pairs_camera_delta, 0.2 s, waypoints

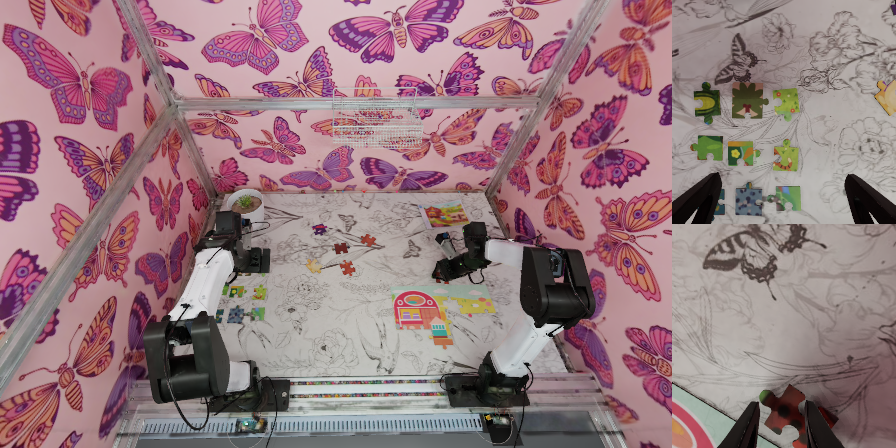R 346 167 976, -35 42 84, 89 -14 44, 35. L -252 117 857, -1 25 97, 100 -1 1, 92. Camera 879, 0 -63 -77

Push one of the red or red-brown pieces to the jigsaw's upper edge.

R: position x=+1 y=-32 z=-9 rotation rx=+6.1 ry=+0.1 rz=+0.0 grip=+1 | L: position x=+0 y=+0 z=+0 grip=+1
